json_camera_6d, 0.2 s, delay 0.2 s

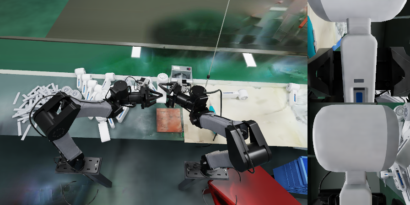R 35 -58 792, -87 -41 28, -1 59 81, 76. L 28 -26 771, 100 -5 8, 4 -56 -82, 21. Camera 851, 2 -55 -84
{"right": {"position": [0.035, -0.058, 0.792], "rotation": [0.499, -0.696, 0.516, -0.014, 0.589, 0.808], "gripper": 0.076}, "left": {"position": [0.028, -0.026, 0.771], "rotation": [-0.087, -0.824, 0.560, 0.036, -0.565, -0.825], "gripper": 0.021}}

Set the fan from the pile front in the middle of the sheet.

{"right": {"position": [0.037, -0.062, 0.796], "rotation": [0.528, -0.681, 0.507, -0.017, 0.589, 0.808], "gripper": 0.076}, "left": {"position": [0.028, -0.026, 0.771], "rotation": [-0.087, -0.824, 0.560, 0.035, -0.564, -0.825], "gripper": 0.000}}
